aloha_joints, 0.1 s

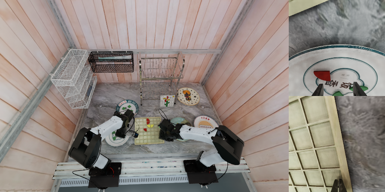R joints 49 86 41 -26 1 62, 193 -84 17, 21 22 -95, -20 -94 -26, 1. L joints -29 86 51 -55 -8 78, 215 212 42, 4 14 -99, -95 31 0, 38. Camera -107 68 892, 62 -3 -78, -3 -100 1
[-0.506, 1.509, 0.882, -0.962, -0.147, 1.369, 0.41, 0.861, 1.506, 0.715, -0.461, 0.022, 1.083, 0.02]

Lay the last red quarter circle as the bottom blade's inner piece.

[-0.466, 1.598, 0.963, -0.956, -0.148, 1.419, 0.42, 0.856, 1.539, 0.694, -0.511, 0.015, 1.075, 0.02]
